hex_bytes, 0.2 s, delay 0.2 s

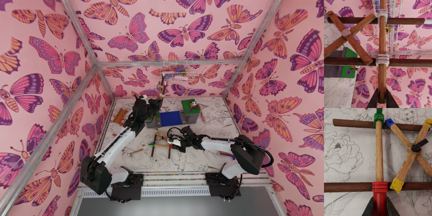R 73 838 323, -67 74 8, 13 2 99, 16. L -11 531 496, 61 11 79, 15 -99 2, 11. Camera 886, -1 77 64, 100 1 0

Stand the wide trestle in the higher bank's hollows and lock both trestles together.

8127FE7FD7F88027F9FFF800800800800800800FFF
